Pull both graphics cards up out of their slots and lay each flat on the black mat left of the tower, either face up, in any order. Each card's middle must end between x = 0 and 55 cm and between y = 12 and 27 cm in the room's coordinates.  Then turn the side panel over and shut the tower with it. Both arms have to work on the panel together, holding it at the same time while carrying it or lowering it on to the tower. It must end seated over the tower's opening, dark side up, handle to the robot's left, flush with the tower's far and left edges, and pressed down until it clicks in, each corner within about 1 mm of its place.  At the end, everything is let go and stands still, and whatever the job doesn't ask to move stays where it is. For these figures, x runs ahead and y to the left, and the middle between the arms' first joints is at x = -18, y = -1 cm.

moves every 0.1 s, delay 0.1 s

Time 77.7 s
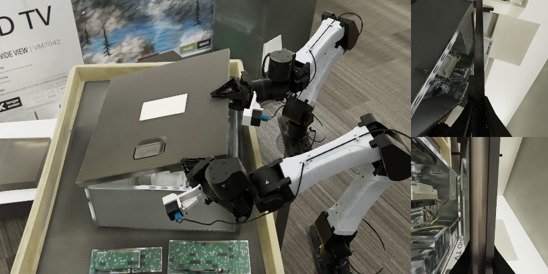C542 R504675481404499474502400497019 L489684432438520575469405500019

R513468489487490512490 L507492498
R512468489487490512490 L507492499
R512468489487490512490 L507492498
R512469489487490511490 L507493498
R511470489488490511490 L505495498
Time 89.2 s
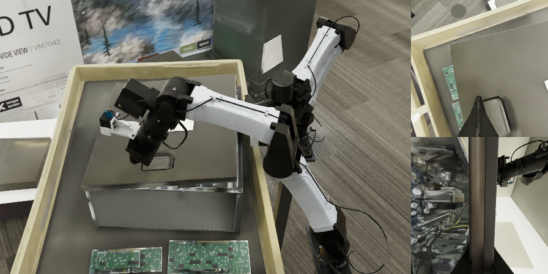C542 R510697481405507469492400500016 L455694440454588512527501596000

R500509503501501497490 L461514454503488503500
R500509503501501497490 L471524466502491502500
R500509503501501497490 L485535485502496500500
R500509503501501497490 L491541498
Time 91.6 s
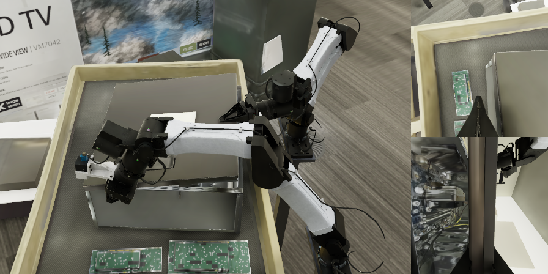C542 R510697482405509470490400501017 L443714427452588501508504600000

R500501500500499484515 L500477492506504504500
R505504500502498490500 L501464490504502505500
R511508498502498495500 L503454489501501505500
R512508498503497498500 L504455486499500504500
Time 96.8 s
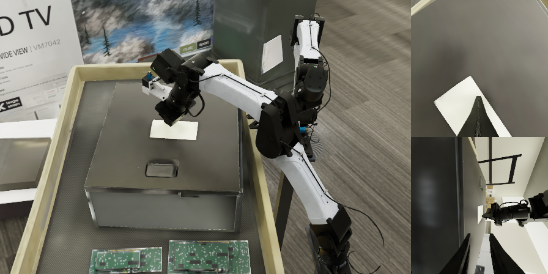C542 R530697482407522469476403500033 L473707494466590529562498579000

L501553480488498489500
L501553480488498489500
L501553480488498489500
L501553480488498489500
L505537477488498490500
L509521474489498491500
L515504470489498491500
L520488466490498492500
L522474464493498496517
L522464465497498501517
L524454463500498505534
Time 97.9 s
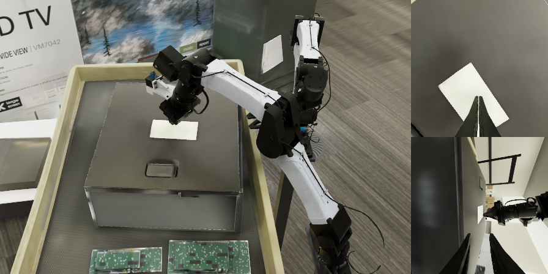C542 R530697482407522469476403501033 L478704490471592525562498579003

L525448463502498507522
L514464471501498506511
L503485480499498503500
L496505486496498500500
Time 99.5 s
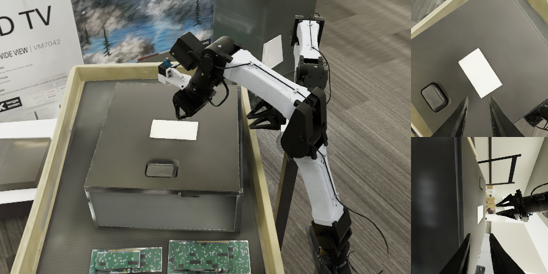C542 R530697482407522469476403501033 L486688480464590526560500580037

hold
hold
hold
hold
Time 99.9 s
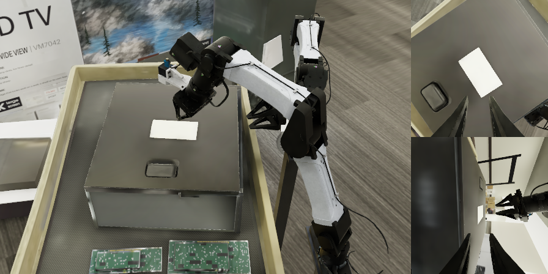C542 R530697482407522469476403501033 L487688480465590526560500580037

hold
hold
hold
hold
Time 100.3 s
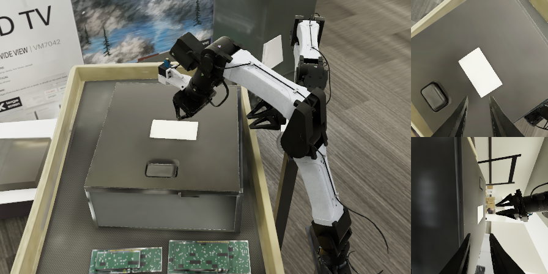C542 R530697482407522469476403501033 L487688480465590526560500580037

hold
hold
hold
hold
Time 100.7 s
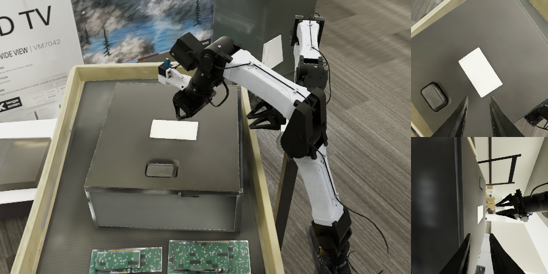C542 R530697482407522469476403501033 L487688480465590526560500580037

done
